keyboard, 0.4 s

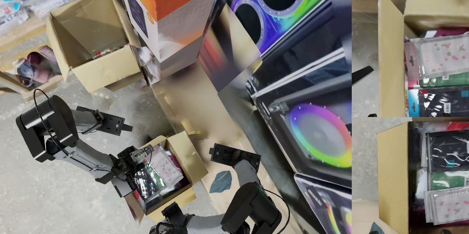R 14 866 -326, -27 95 -13, -50 -2 87, 53. L -122 857 -80, 33 93 15, 53 -6 -84, 54. Camera 1279, 4 99 11, 100 -4 0

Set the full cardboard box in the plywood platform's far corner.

R> d15 f51 w7 i4 l8 x1 L> f52 s9 k2 j4 x1
